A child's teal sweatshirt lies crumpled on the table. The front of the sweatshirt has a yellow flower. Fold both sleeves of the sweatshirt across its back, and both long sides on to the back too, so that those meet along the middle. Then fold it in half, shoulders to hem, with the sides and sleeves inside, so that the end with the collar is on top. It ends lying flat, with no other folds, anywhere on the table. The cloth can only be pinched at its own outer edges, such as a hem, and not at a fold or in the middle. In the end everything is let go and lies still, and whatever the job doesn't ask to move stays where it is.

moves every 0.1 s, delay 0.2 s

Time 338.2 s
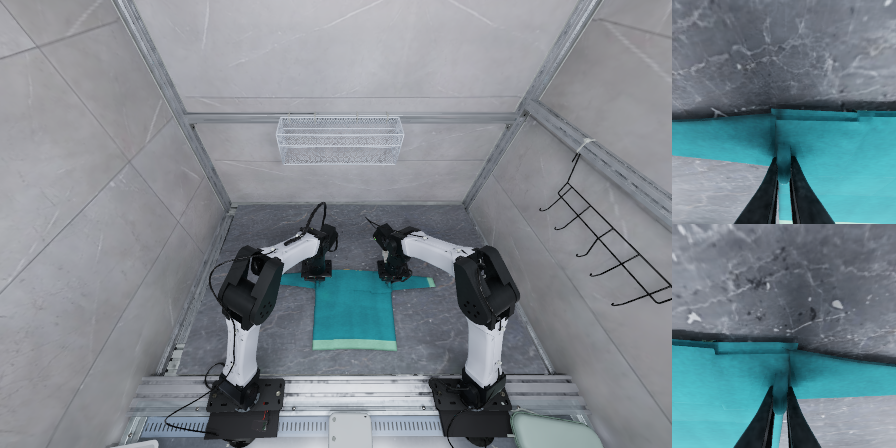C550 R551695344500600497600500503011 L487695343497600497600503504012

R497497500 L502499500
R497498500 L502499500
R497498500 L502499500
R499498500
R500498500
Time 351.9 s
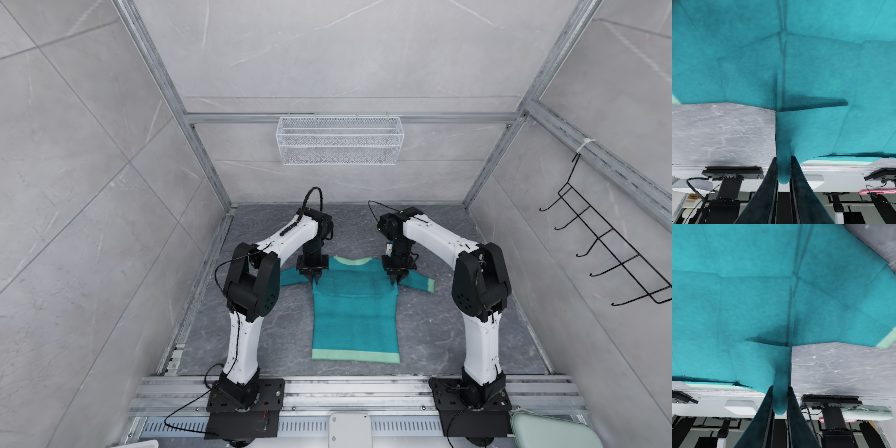C550 R552680336499595469600503503011 L485680335500595469600501504012

R505497509503499499490 L496498510
R505497508 L495498509
R505497508 L495497509
R504497507 L496498507
R503498504 L497499504
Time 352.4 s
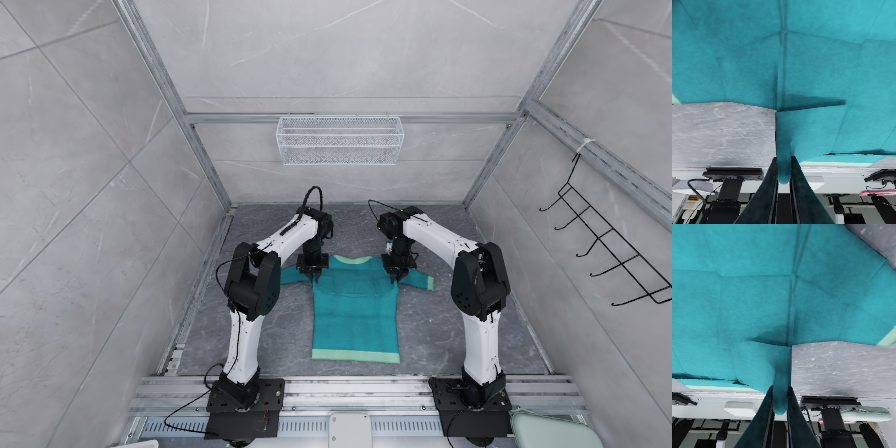C550 R552680338499595470600502504011 L485680336500595470600501504012

R502499501
hold
hold
hold
hold
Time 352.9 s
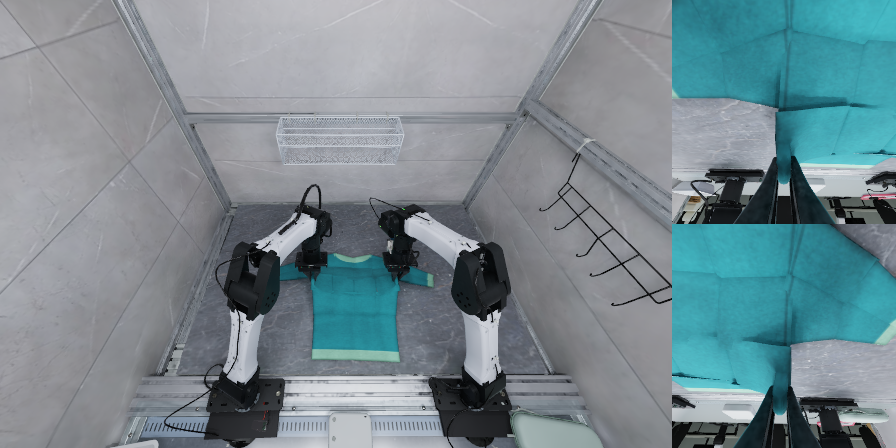C550 R553680339500596471600502504011 L484680337499596471600502504012

hold
hold
hold
hold
hold
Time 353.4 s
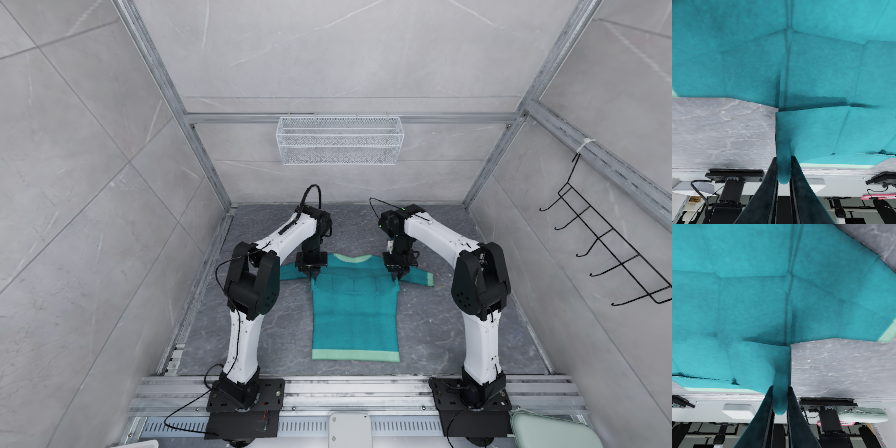C550 R553680339500596471600501504011 L484680337499596471600502504012

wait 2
R497510507503500500490 L503510508503500500490
R494521515506500500490 L506520515506500500490
R492530519512501500490 L508529519512500500490
R490537519516501500490 L510535520517500500490
R490537517520501500490 L511536516521500500490
R485531520526501501490 L515530519526500499490
R484514521524500503490 L517512520524500497490
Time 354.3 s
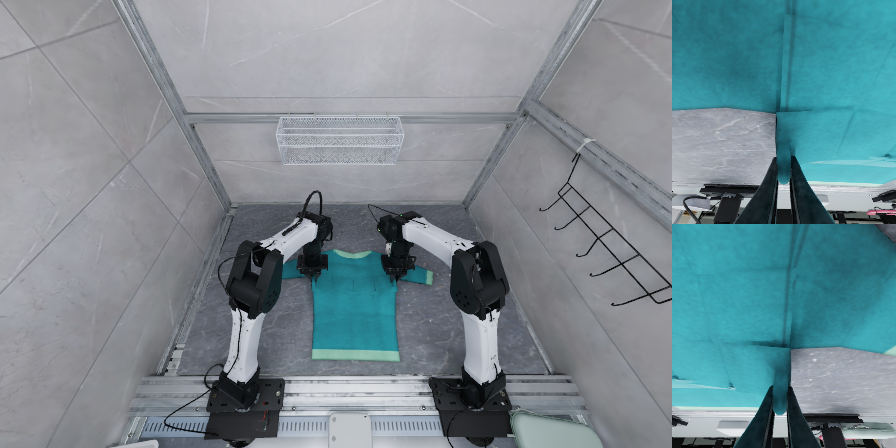C550 R554691341502597478600499504011 L483692340496597477600505504012

R486501522520501504490 L516497523521499496490
R490497520513502503523 L512495520514498496523
R493496513509502503523 L508493513510498497523
R493496509507501502519 L506493508508499497518
R494495506506501502500 L507493506507499497500
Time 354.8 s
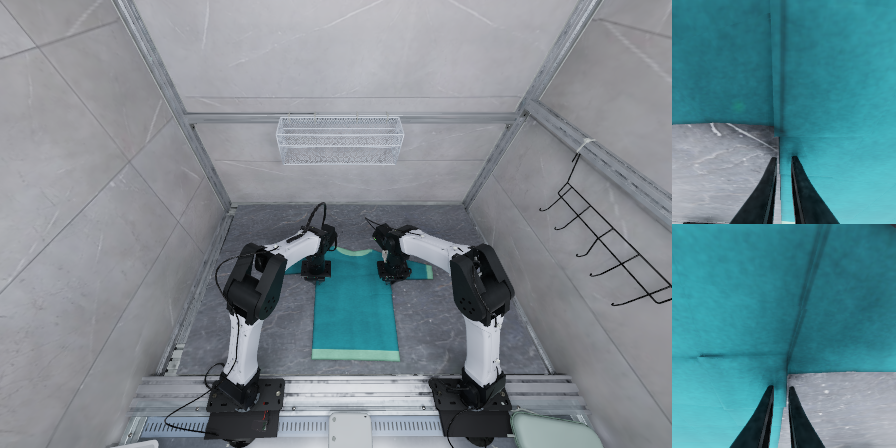C550 R551696344502600493600499505024 L486697342496600492600504503024

R496495504505501502500 L507493505506500497500
R496494503504500502500 L506494504504500498500
R497478502 L503479500
R498463501 L500465498
R511460503500501500500 L487461504
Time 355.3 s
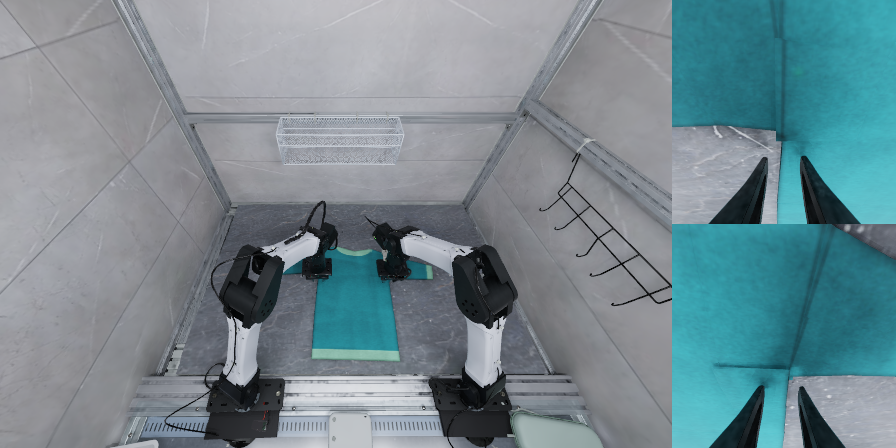C550 R550695346500600498600500504034 L487695345499600498600501504033

R524463505500503500500 L475462510499499500500
R538479503498504499500 L462477511498498501500
R547491504497505498500 L452491512496498502500
R544498504497504498500 L455498511496499502500
R543502502497503499500 L458499512497501501500
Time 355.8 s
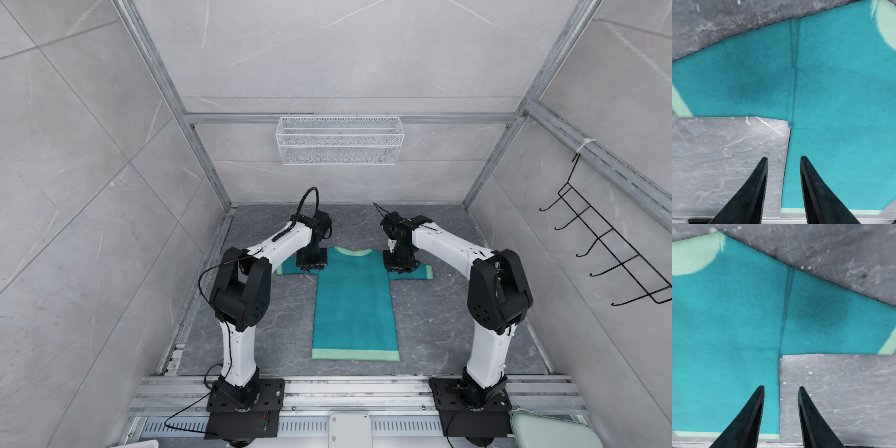C550 R557682349498600501600502498034 L480684349500600500600500509033

R542502502497502499500 L460498514
R541501503498502500500 L461498515498502500500
R541502504498502500500 L459502516498501500500
R539504503498502500500 L461506515497502501500
R536505503498502500500 L463511513496502501500
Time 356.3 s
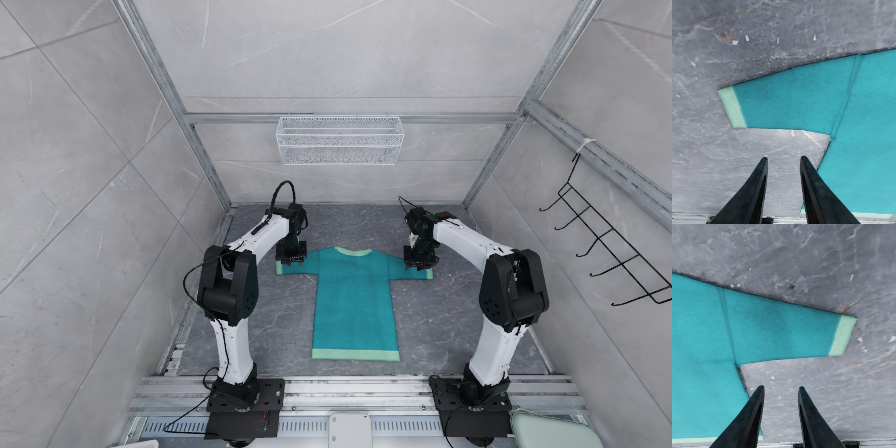C550 R572683351499600500600501490034 L465683355500600501599500512033

R525504501 L475512508495503501500
R520507500498499500500 L479516506495503501500
R517510500498499501500 L482516505496503500500
R517512500 L482517506496502500500
R516512501498500501500 L482517506496502500500
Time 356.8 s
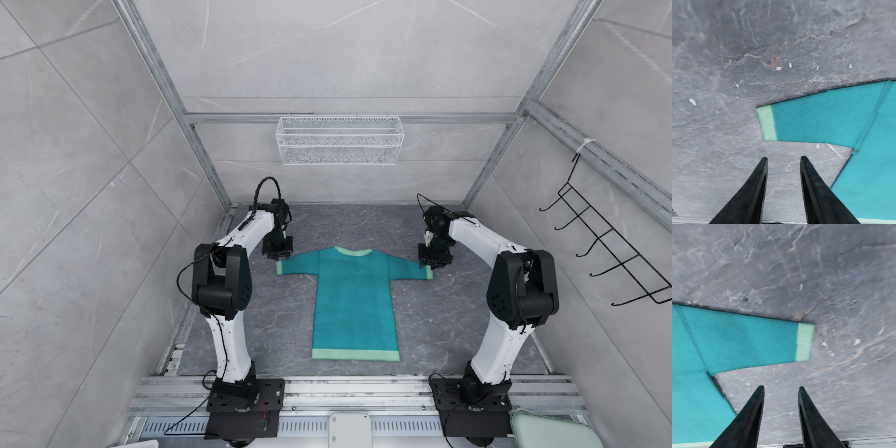C550 R584683353500600499599500485034 L454683359499600501599501513033

R514512501 L485516506497502500500
R511513500 L488515507497502500500
R510514499497499501500 L489513507
R510514498497500501500 L489514507
R510514499497500501500 L488514506
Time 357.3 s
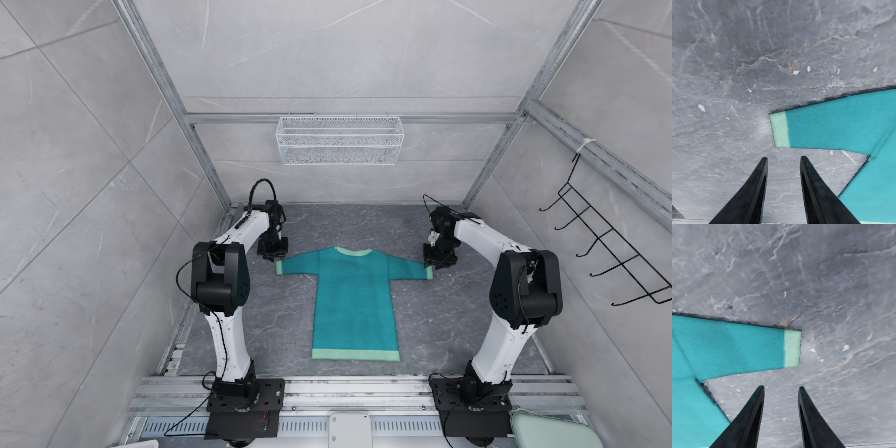C550 R589685354500600501599501484034 L449686360499600499599501513033

R509514498497499501500 L489513506
R506513498496499501500 L491511505
R504513497496499501500 L494510505
R503512497496499501500 L495510504
R503512497496499501500 L495510503
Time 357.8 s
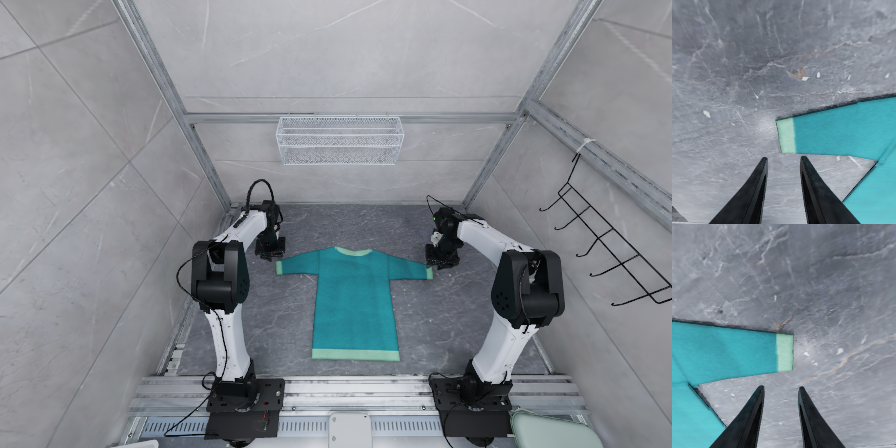C550 R591686354500600502598501483034 L447687361499600499599501513033

R503512497496499501500 L495510503
R503512497496499501500 L496509501
R502511497496499501500 L498505500
R501508497497499501500
R499503498
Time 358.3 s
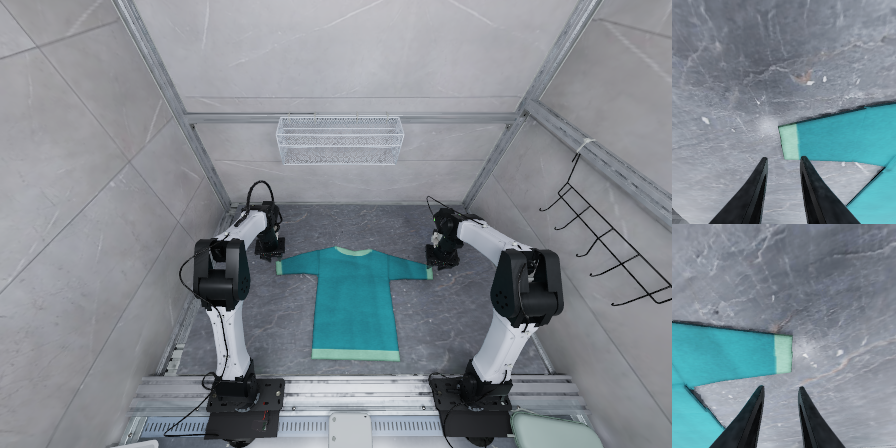C550 R592688354500600500599500483034 L446690361499600497599501512033

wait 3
L501502498500498500500
L502505497500497500500
L502507495500495500500
L503510493500494500500
L504511491499493500500
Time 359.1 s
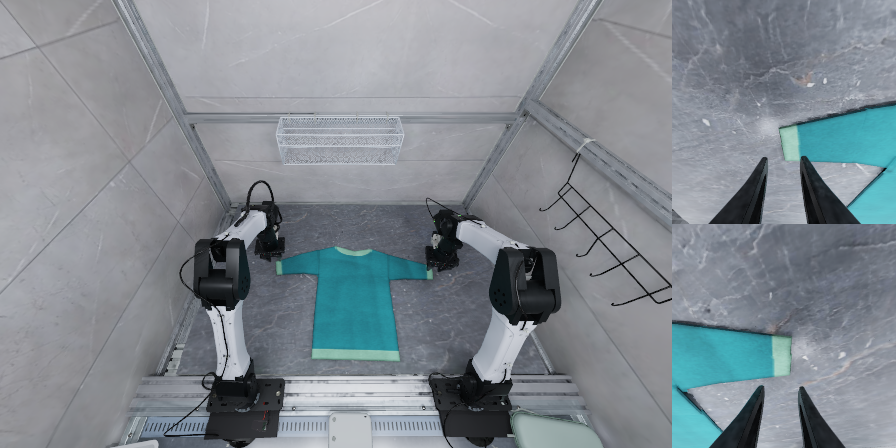C550 R592689354499600498599500484034 L446690362499600498599501512033

L505509493500493500500
L505507494501493500500
L504506494501494500500
L504506495501495500500
L504505497502497500500
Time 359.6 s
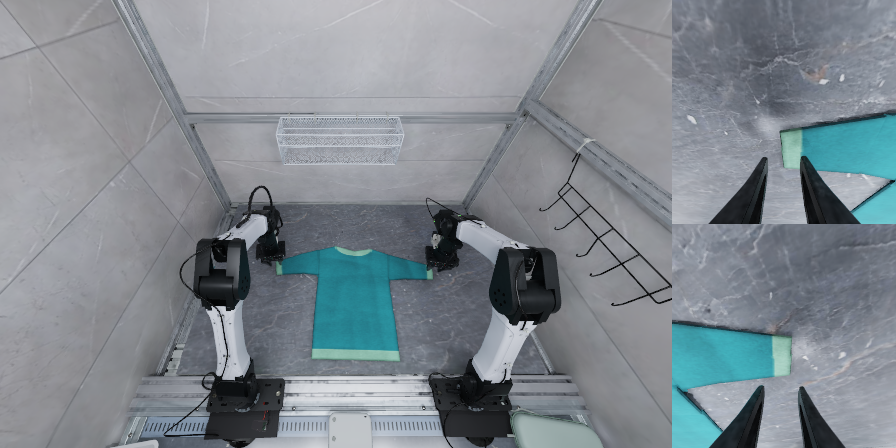C550 R592689354499600498599500484034 L446695359499600496598502519033

L504505498
L504506498
L503507498
L504508498
L504510496
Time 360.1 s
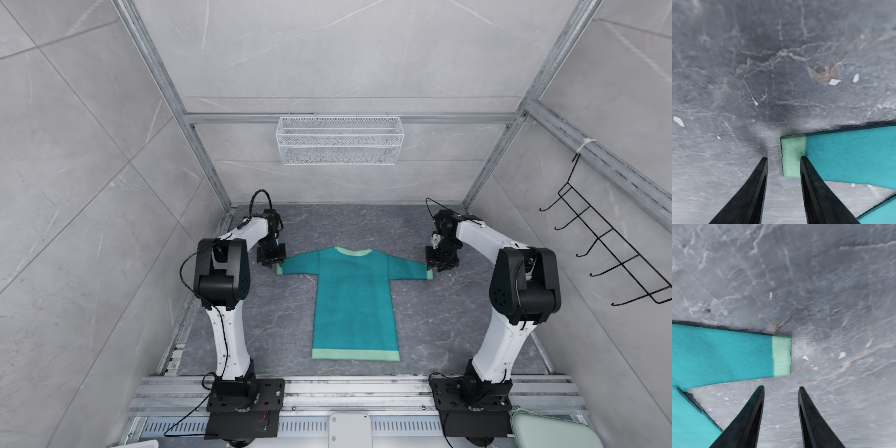C550 R592689354499600498599500484034 L446697360499600497598502521033

L500500500
L500500500500500500500
hold
L502500499
L502501500500500500467
L503502499500500500467
L502503499500500500487
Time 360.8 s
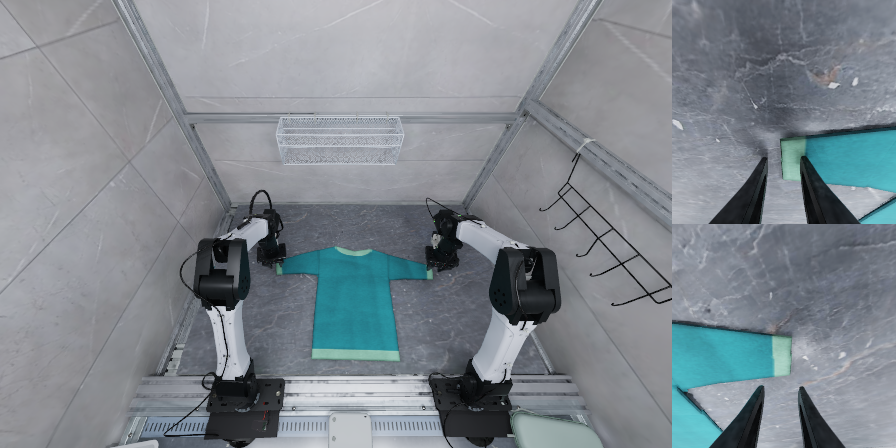C550 R592689354499600498599500484034 L446697360499600498598502521013

L501503499500500500489
L501503499500500500489
L501503499500500500489
L501503498
L501503498
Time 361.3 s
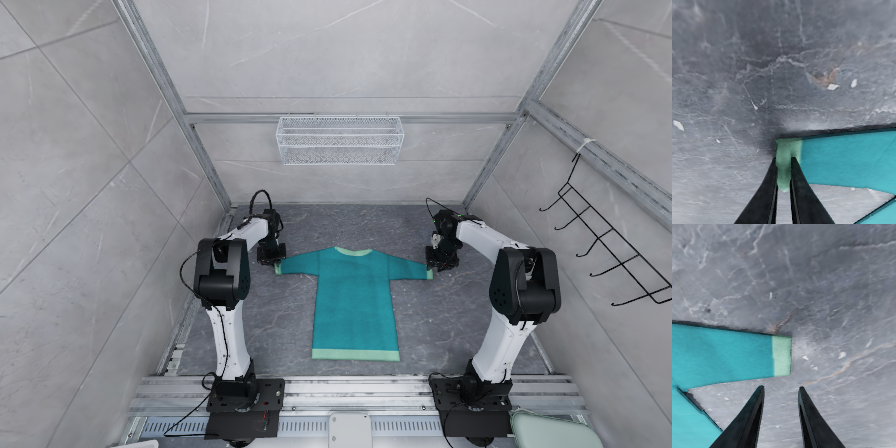C550 R592689354499600498599500484034 L446697360499600498598502521011

L501503498
L500503497
L500502496
L500502496
L500502496
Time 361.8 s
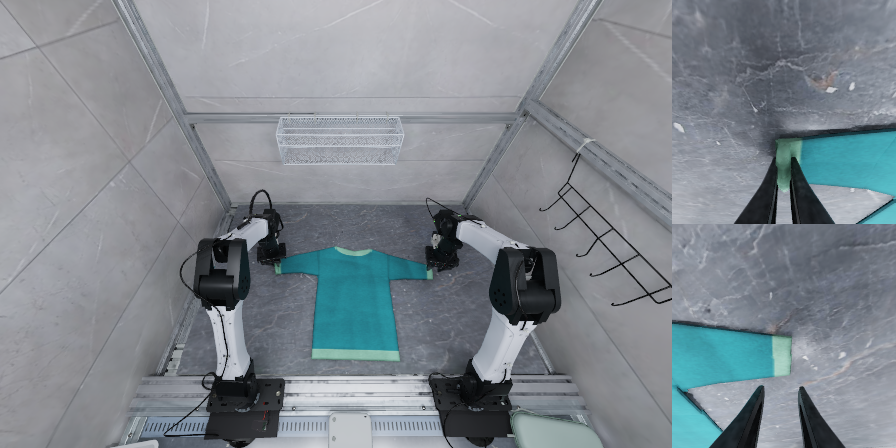C550 R592689354499600498599500484034 L446698361499600499598501521011

L504487497498501502490
L509473496497501505490
L511462498497501506490
L513452500499501507490
L511448499498501508490
L509450495497500508490
L511449493498501509490
L512452489498501510490
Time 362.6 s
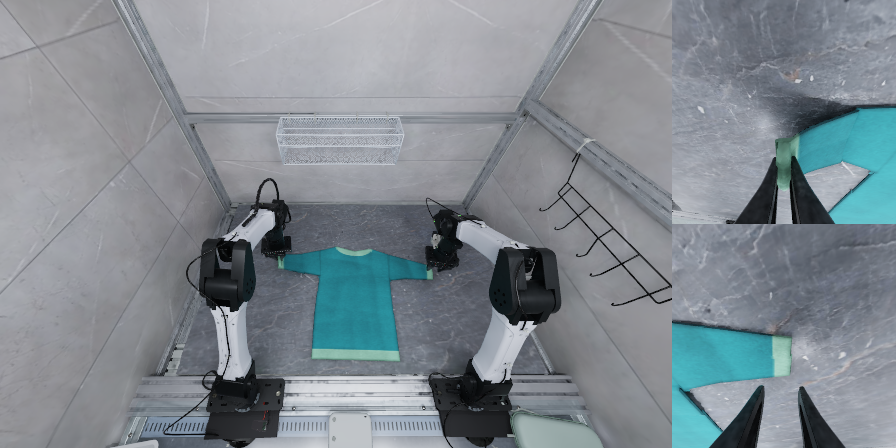C550 R592689354499600498599501484034 L451686362493600498598508517011

L511458487498501510490
L516460487502503511490
L520462486506504512490
L521463486508505512490
L524455489512505511490
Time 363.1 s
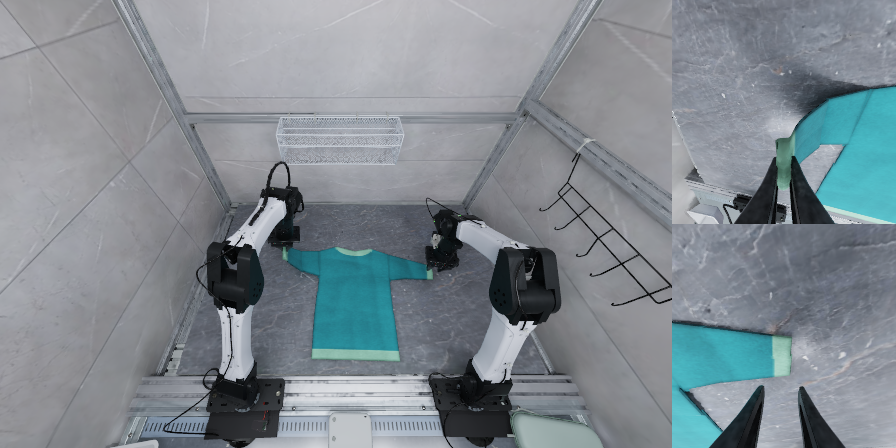C550 R592689354499600498599501484034 L460672360481598499598519512011

L522448490515505511490
L519447493515504510490
L524451494516505510490
L527457494516506511490
L525463493515506510490
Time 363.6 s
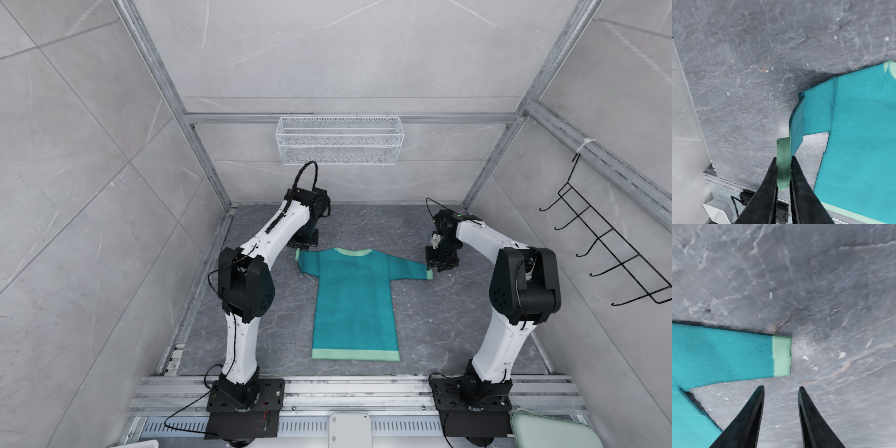C550 R592689354499600498599501484034 L473662357471595513596529503011

L528469494514507510490
L529473497515507509490
L529476499514506509490
L532486501512506508490
L534495504510505506490
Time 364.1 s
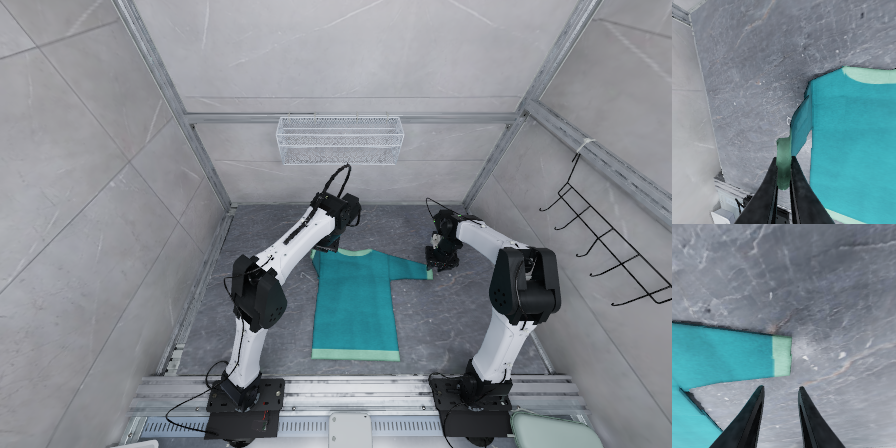C550 R592689354499600498599501484034 L487656354464589528592539495011

L529500504507504505490
L528507506504502501490
L527510507501501497490
L526513507500500495490
L528519507499500494490
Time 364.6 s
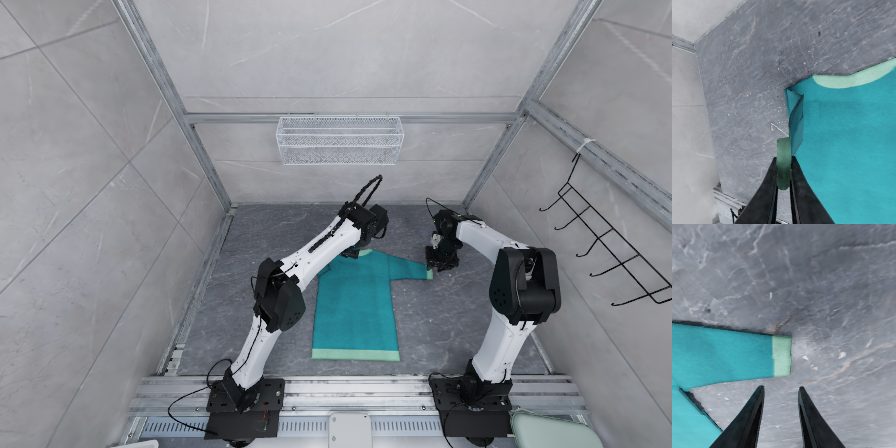C550 R592689354499600498599501484034 L502660354464586537590543489011

L530524507499500494490
L529524507500501493490
L528527510501500494490
L527528512502500494490
L525529514503499496490
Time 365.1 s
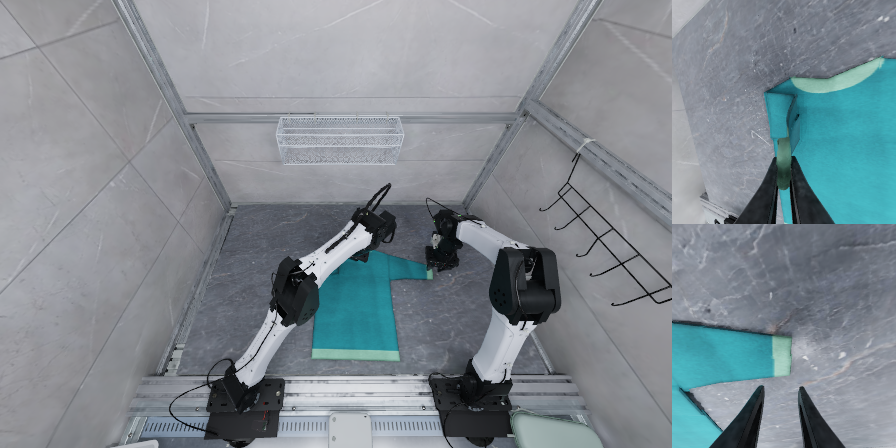C550 R592689354499600498599501484034 L510670356467588534591540486011

L519519510503499496490
L513508506502499496490
L514502504502499496523
L519505503502499496523
L532507501503500493518
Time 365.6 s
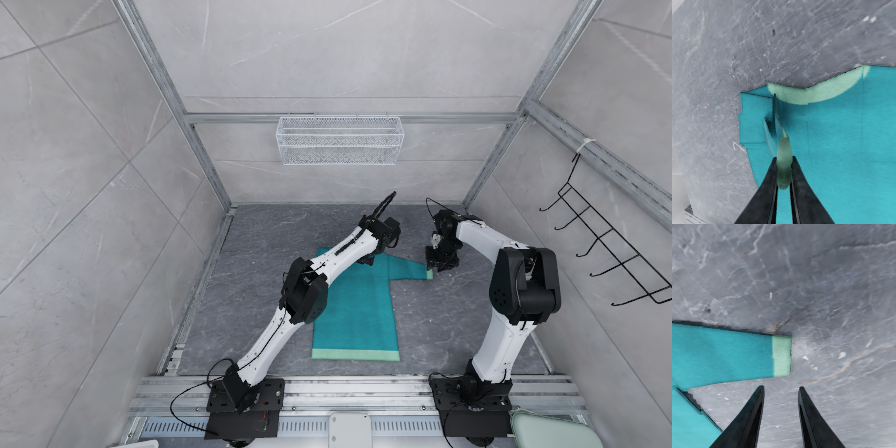C550 R592689354499600498599501484034 L516679359468588535591538486013

L540506497505502490500
L537501496505502490500
L514486500504500487500
L491475504503497484500
L486472505503497486500
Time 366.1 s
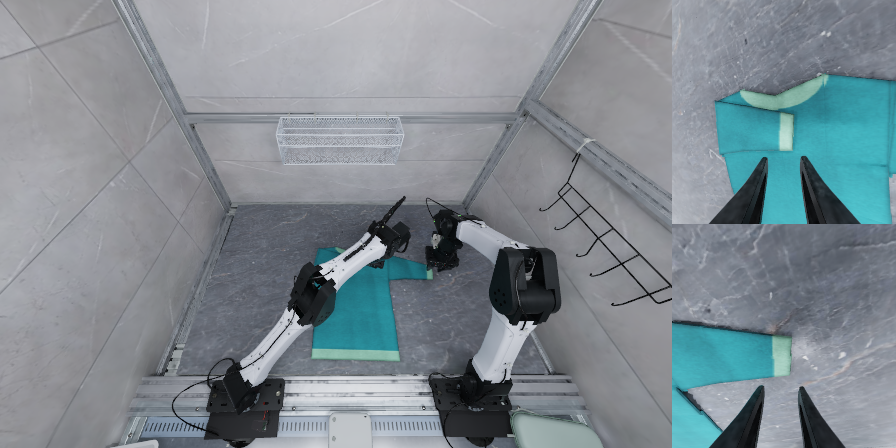C550 R592689354499600498599501484034 L527683359476589538593532484033

L480459515505495483500
L478460520506494483500
L467472513502494485500
L477478511502496489500
L477479510501496489500
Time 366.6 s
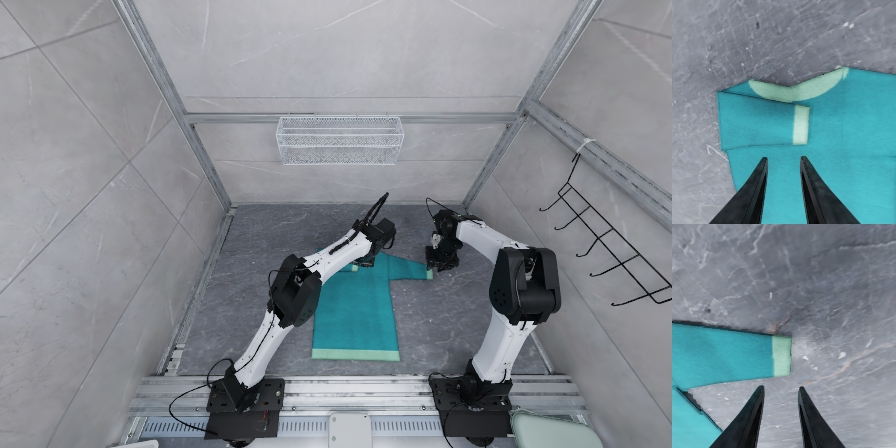C550 R592689354499600498599501484034 L515681358483593533597521491033

L477478510501496488500
L467478507500495488500
L475476509502495490500
L473475511502494490500
L473477510501494489500
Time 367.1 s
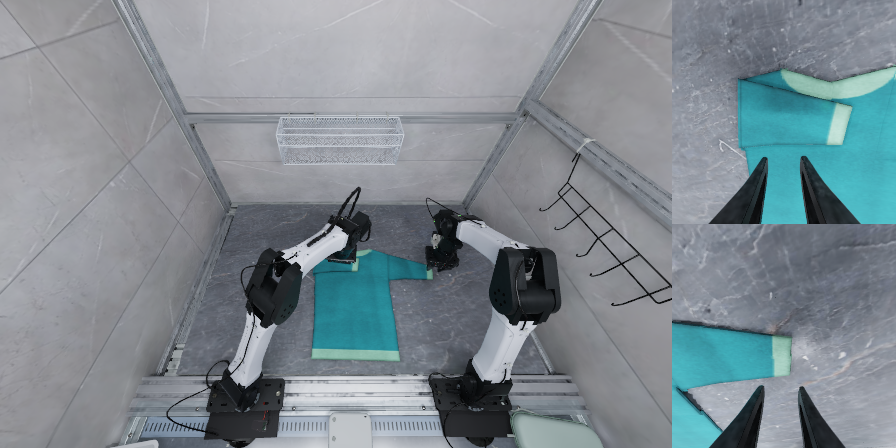C550 R592689354499600498599501484034 L503682359487596526599514497033

L466480506499494489500
L474479507501495491500
L472478508502495491500
L471479507501495491500
L468480506500494491500
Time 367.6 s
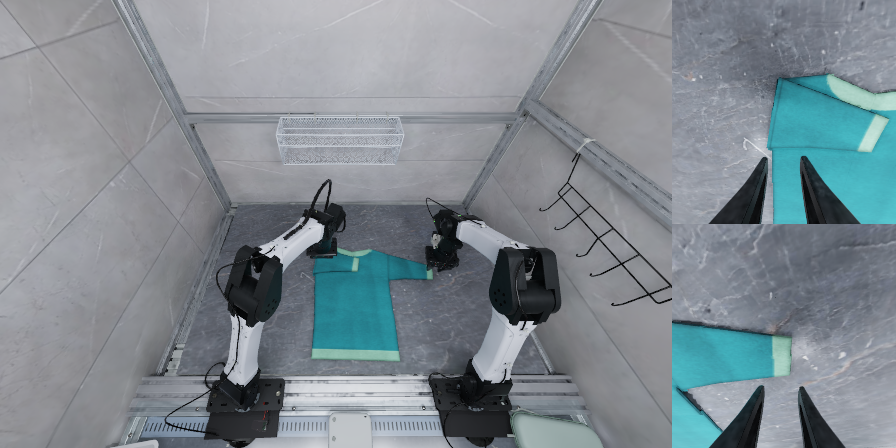C550 R592689354499600498599501484034 L488680361492598520599506509033

L473480507501495492500
R501500502 L475481505501496493500
R501500503500499500500 L481481501500497494500
R501499504 L483481501500497494500
R502500504500498500500 L483481501501497495500
